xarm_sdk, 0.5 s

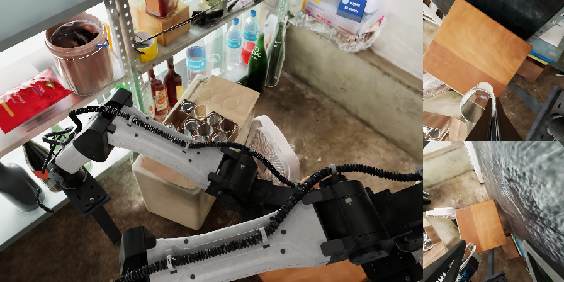R 286 -391 410, 50 -22 -83, -42 -91 -1, 94. L 219 -252 236, 17 -35 -92, -90 -43 0, 6. Camera -32 -327 960, 39 40 -83, 72 -69 0
right.set_servo_cartesian([286.2, -390.8, 409.9, -179.3, -33.4, -24.9])
right.set_gripper_position(850)
left.set_servo_cartesian([219.4, -251.9, 235.9, -179.8, -23.1, -64.6])
left.set_gripper_position(51)

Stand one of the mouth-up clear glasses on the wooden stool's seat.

right.set_servo_cartesian([286.4, -390.9, 409.9, -179.3, -33.5, -24.9])
left.set_servo_cartesian([206.8, -286.6, 221.2, -180.1, -24.6, -65.5])
left.set_gripper_position(0)
